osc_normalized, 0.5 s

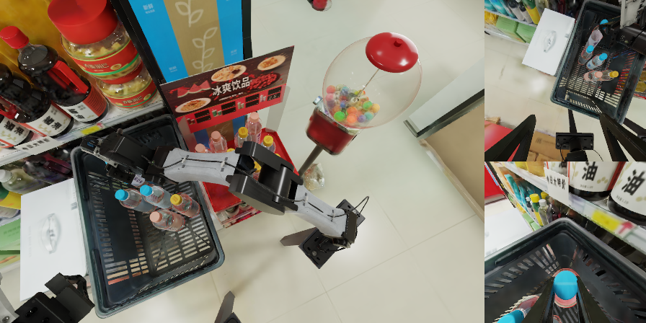R 565 130 228, 72 46 -53, 54 -84 1, 28. L 276 280 424, 44 2 -90, 3 -100 0, 92. Camera 140 3 830, 28 -24 -93, -66 -75 0

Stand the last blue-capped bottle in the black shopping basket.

[-0.016, -0.004, -0.301, -0.043, 0.063, 0.009, 0.73, 0.000, 0.000, 0.000, 0.000, 0.000, 0.000, -1.00]
